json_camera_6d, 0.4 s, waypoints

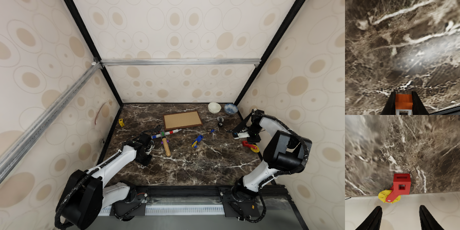R 531 170 783, 22 62 75, 8 -78 62, 50. L -175 299 725, 2 60 80, 90 33 -27, 23. Camera 799, 0 -63 -77
{"right": {"position": [0.531, 0.170, 0.783], "rotation": [-0.972, 0.081, 0.220, 0.076, -0.778, 0.624], "gripper": 0.050}, "left": {"position": [-0.175, 0.299, 0.725], "rotation": [0.426, -0.729, 0.536, 0.905, 0.328, -0.273], "gripper": 0.023}}

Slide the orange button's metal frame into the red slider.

{"right": {"position": [0.531, 0.170, 0.783], "rotation": [-0.972, 0.079, 0.220, 0.078, -0.777, 0.625], "gripper": 0.050}, "left": {"position": [-0.173, 0.294, 0.722], "rotation": [0.426, -0.736, 0.526, 0.904, 0.327, -0.275], "gripper": 0.000}}
